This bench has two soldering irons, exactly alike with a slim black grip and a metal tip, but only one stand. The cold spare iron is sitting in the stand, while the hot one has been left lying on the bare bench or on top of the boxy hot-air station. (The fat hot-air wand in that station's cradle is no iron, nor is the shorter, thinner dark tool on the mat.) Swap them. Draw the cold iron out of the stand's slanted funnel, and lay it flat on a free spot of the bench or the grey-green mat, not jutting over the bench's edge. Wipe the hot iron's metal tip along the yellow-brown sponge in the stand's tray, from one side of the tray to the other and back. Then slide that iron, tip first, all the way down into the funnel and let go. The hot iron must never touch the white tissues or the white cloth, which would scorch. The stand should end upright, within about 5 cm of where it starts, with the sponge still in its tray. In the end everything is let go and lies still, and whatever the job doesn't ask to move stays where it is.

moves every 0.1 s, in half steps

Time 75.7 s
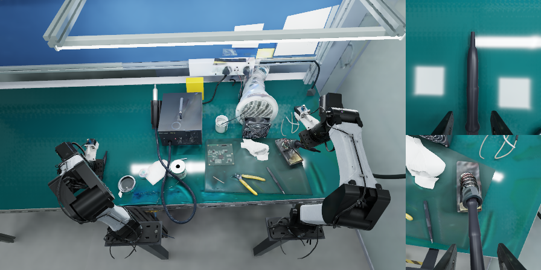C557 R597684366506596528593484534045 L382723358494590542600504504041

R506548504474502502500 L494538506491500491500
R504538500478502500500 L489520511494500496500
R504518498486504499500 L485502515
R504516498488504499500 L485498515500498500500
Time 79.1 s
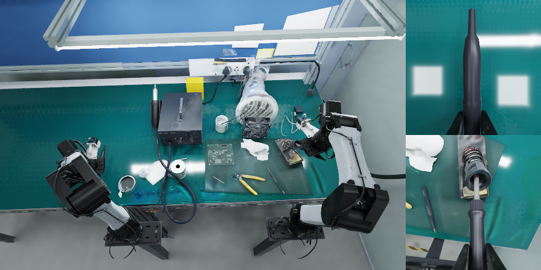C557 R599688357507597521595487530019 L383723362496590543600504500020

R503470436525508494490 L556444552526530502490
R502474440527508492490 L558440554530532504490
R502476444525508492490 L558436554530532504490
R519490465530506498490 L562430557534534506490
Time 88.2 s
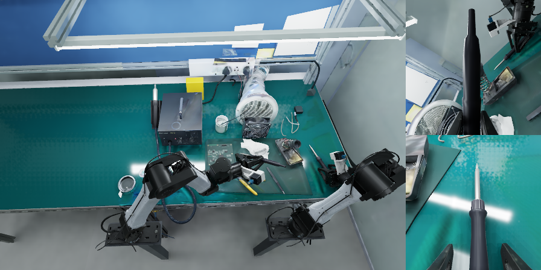C557 R632731361473560575595502532053 L556697354592499538522583448020

hold
R504500500 L500504500
R504500500
R504500500
hold
R504498500
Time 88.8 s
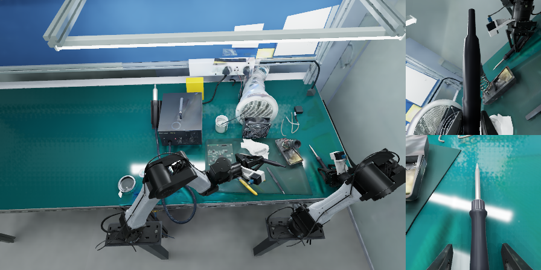C557 R632731361473560575595503532054 L556698354592500538522583448020

R502472502505500490500
R502446502509498481500
R470416500505494482500
R439394506503490486500
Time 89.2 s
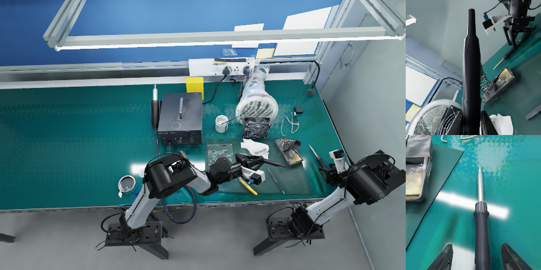C557 R630725360476564573594496534054 L556698354592500538522583448020

R409388505496486496500
R396394500492488505500
R390404492485490513500
R390404490483494515500
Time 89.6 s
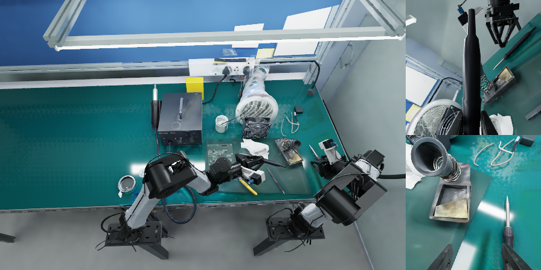C557 R614709360472570566590496543054 L556698354592500538522583448020

R395398488485496513500
R397394489485498513500
R397396485485498513500
R397398483483498515500
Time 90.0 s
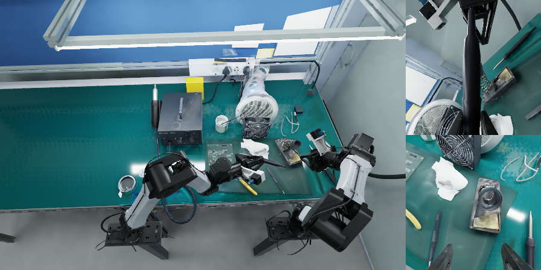C557 R597694358467575557587502549054 L556698354592500538522583448020

R393404478481500515500
R391408476479500515500
R400428475479498511500
R412446476479498507500
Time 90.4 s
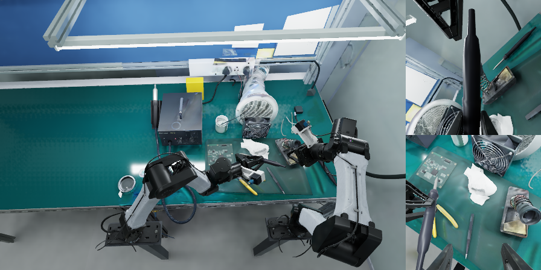C557 R579682353461581544583510554054 L556698354592500538522583448020

R419462478480498503500
R425486479480494497500
R435504483482490493500
R455512491486494493500
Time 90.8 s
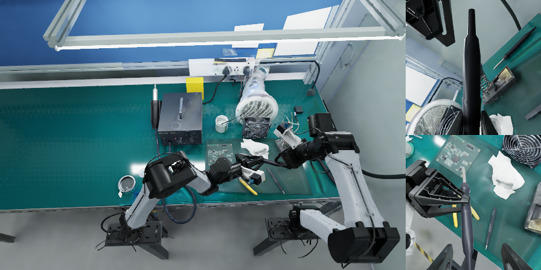C557 R566682347462588528578515560054 L556698354592500538522583448020

R470520506488498497500
R477522514488500501500
R478524521488498505500
R479522519490496505500
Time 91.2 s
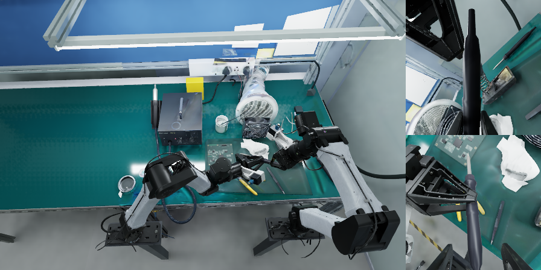C557 R564688347466593516578518560054 L556698354592500538522583448020

R479516517493496508500
R477510516497496508500
R479508515497496510500
R479510517497496510500
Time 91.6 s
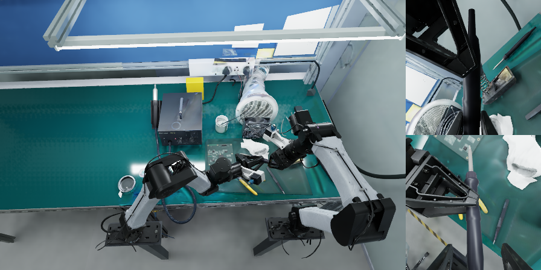C557 R563691347467594509577521560054 L556698354592500538522583448020

R479510517497496510500
R477508514499496510500
R479502515501496510500
R481498515505498510500
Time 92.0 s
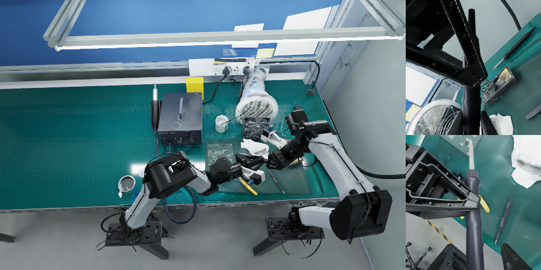C557 R562693347468595505577523560054 L556698354592500538522583448020

R483494515507500511500
R483494515507500511500
R483494515507500511500
R485494515507500511500
R485492515507500511500
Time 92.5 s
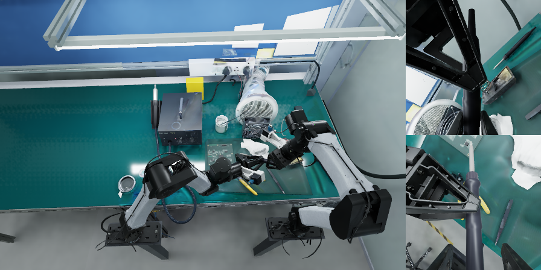C557 R562693348467594505576523560054 L556698354592500538522583448020

R485494511505500508500
R489494507504500506500
R494496504
R498498502
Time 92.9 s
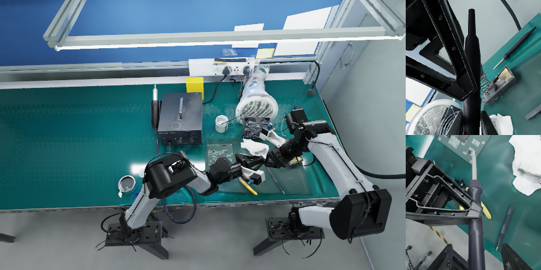C557 R560692349464593507576525561054 L556698354592500538522583448020

hold
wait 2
R498504500
R496510502
R494514504500498500500
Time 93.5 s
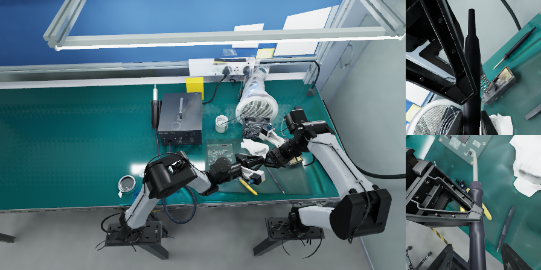C557 R560693349464593507575525561054 L556698354592500538522583448020

R492518503
R492518505500498498500
R494514506
R498510506
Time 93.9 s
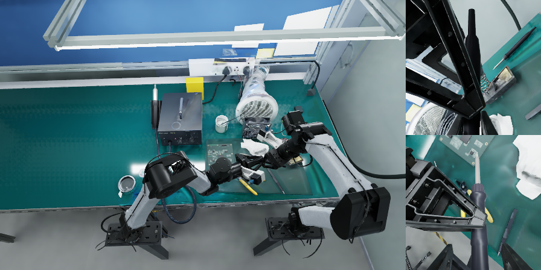C557 R558695349463593507575525562054 L556698354592500538522583448020

R500506504
R502506502
R502506500
R502506500
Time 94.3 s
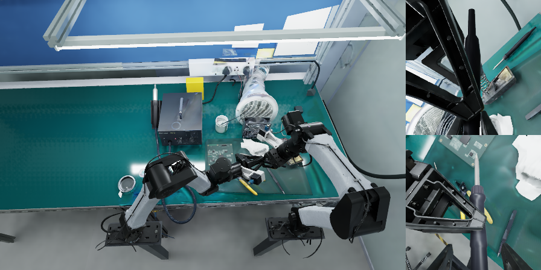C557 R558695350463593507575525562054 L556698354592500538522583448020

R502506500
R502506500
R502504500
hold
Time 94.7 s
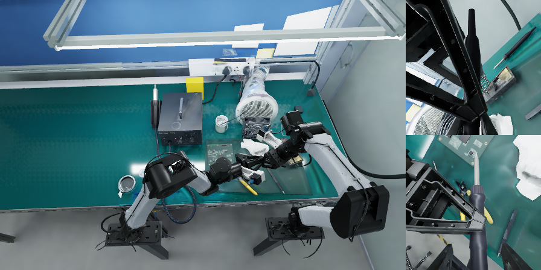C557 R558696349464593507575525562054 L556698354592500538522583448020

hold
hold
hold
hold
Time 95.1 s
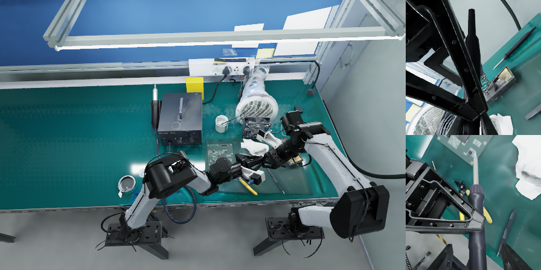C557 R558696350464593507575524562054 L556698354592500538522583448020

R500500500500500500460
R500500500500500500460
R500500500500500500464
R500500500500500500482
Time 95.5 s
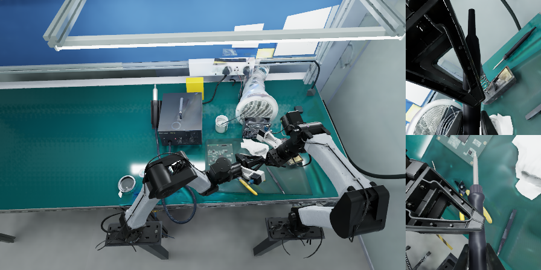C557 R558696350464593507575524562018 L556698354592500538522583448020

R500500500500500500483
R500500500500500500483
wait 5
L500500500500500500521
L500500500502500500521
L498500500502500500519
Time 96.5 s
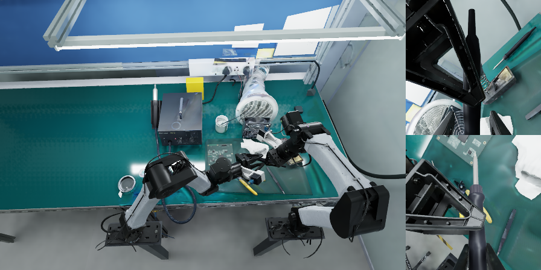C557 R559696350465593507575524562018 L556698354592500538522583448039

hold
hold
hold
hold
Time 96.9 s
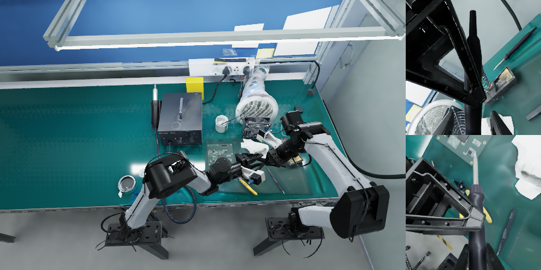C557 R559696350465593507575524562018 L556697354592499538522583448040

hold
hold
L477504490
L453506481
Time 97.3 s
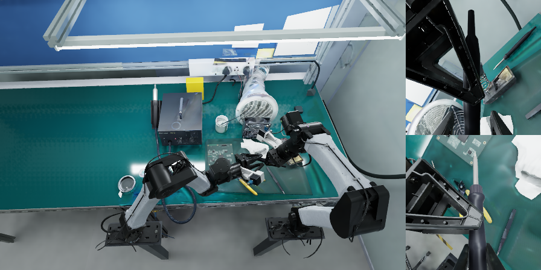C557 R559696349465593507575524562018 L555699353592501539521583448040

R523498488496502498490 L430502471
R544496475494504494490 L420480468
R548492475495504492490 L438464473503502492500
R563490464493506487490 L449448480505502488500
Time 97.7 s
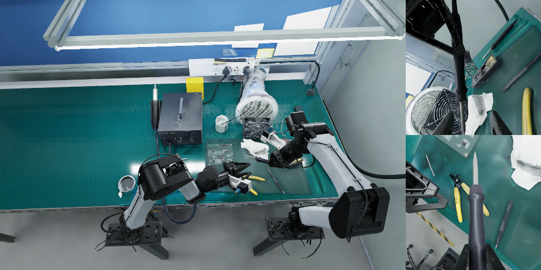C557 R563696348467594505578524558018 L543704347592506539517583446040

R573488457491508483490 L455448487505502486500
R586486454489510481490 L453456485505502488500
R591486456492510477490 L469462490505502490500
R595486463492512473490 L484462495505502490500
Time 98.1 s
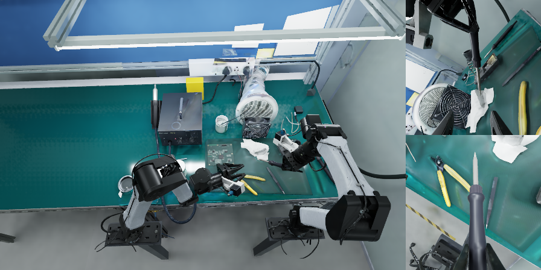C557 R576696343475597503584520550018 L537703345592504539519583447040

R590484470494512471490 L494460500505502490500
R591480483498514468490 L496464500503502490500
R595480495502516466490 L496466500503502492500
R580480498504512470490 L496468500503502492500
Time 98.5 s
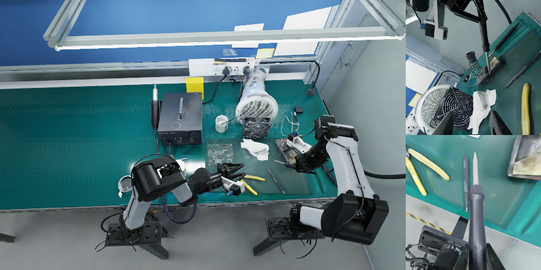C557 R589695341489599503591509540018 L537701345592502539520583448040

R582480508506514468490 L496472500502502494500
R581480518508516467490 L498486502
R573480519510514471490 L498498500
R564486527508514473490 L500504500
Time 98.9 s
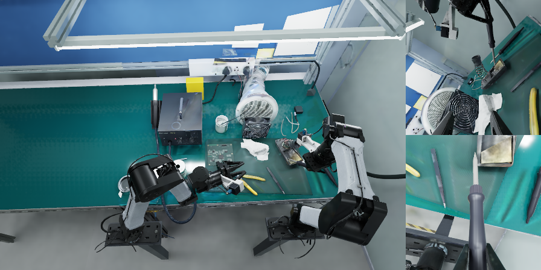C557 R599694343502600505594496534018 L537698345592499538522583449040

R556492528506512476490 L500504500
R552494530503512480490
R546494527505512482490
R534496523501508488490
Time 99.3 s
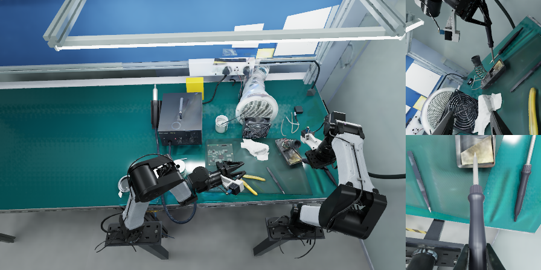C557 R604696346509599505595490530018 L537698345593499538522583449040

R523498518499506492490
R517502513496504496490
R513504511494502498490
R511502511494502498490
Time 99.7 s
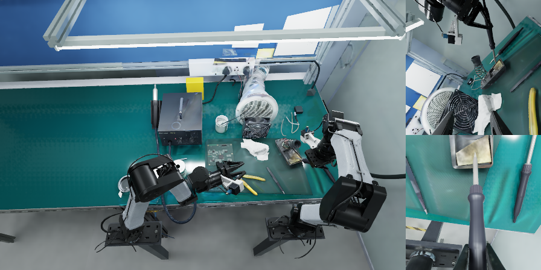C557 R605698347509600501595491530018 L537698345593499538522583449040

R511502511494502498490
R511496509
R512492507
R512488505
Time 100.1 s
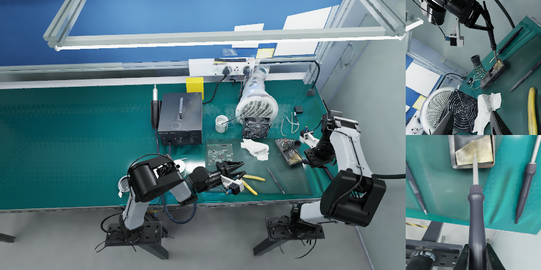C557 R605700348508600498595493530018 L537698345593500538521583448040

R510488505
R510488505
R510488505
R510490503
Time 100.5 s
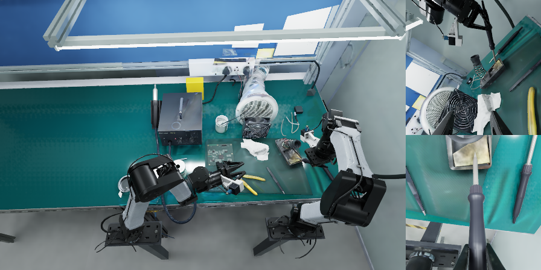C557 R606699349510600499595491529018 L537698345593500538521583448040

R506494500
R502498498
hold
hold
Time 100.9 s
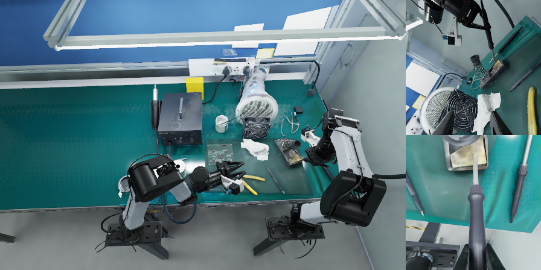C557 R606698349511599499595490529018 L537698345593500538521583448040

hold
R506508502496500502490
R509514509492502503490
R510514507492502503490
R506508504
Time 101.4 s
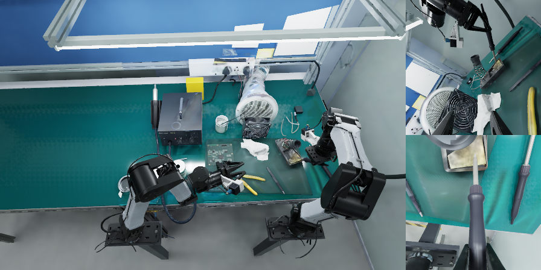C557 R607700350509599496596492528018 L537698345593500538521583448040

R498502498
R494500494500498500490
R489500491502496500490
R485500487502494500490
R481500483502492500490
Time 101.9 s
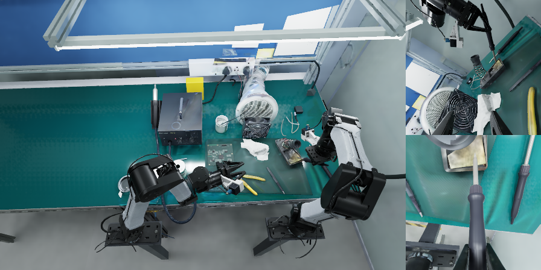C557 R607700350510599496595492529018 L537698345593500538521583448040

R477502480502490500490
R473504480500490502490
R474506478500490502490
R474506478500490502490
